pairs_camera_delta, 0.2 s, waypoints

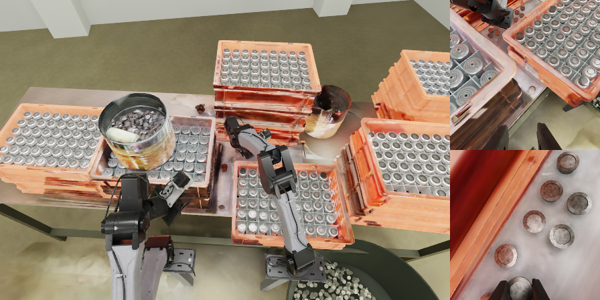R 135 -4 1131, 47 15 87, 45 81 -38, 23. L -118 144 737, 57 -7 82, 66 64 -40, 26. Camera 969, 1 -55 -83

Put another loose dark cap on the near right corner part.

R: position x=+1 y=-12 z=-16 rotation rx=+1.2 ry=+0.0 rz=+0.1 grip=-11 | L: position x=+1 y=+1 z=+0 rotation rx=-0.1 ry=-0.3 rz=-0.1 grip=+1
